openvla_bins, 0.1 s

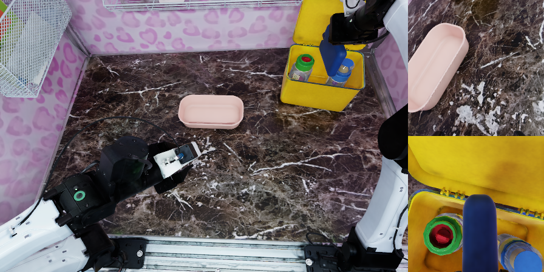R 362 -265 643, 9 -10 99, 100 -2 -9, 25. L -49 51 575, 63 -24 74, 44 90 -8, 49. Camera 699, -8 -46 -88

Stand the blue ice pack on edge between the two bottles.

127 129 129 128 128 129 0 128 128 128 128 128 128 138
